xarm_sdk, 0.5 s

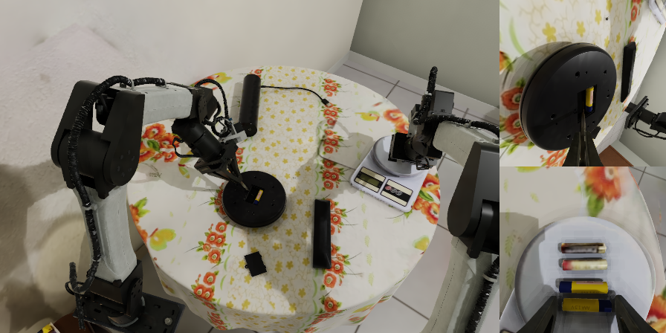R 538 -252 49, 50 2 -87, 4 -100 0, 56. L 327 141 78, -8 -65 -75, -10 -75 66, 5. Camera -113 -15 712, 60 17 -78, 27 -96 0
right.set_servo_cartesian([537.8, -252.0, 49.0, -179.8, -29.7, 2.0])
right.set_gripper_position(504)
left.set_servo_cartesian([327.2, 141.2, 77.9, 139.0, -0.3, -7.2])
left.set_gripper_position(44)

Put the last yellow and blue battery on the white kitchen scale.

right.set_servo_cartesian([541.2, -237.0, 102.0, -178.9, -32.9, 7.5])
right.set_gripper_position(513)
left.set_gripper_position(0)
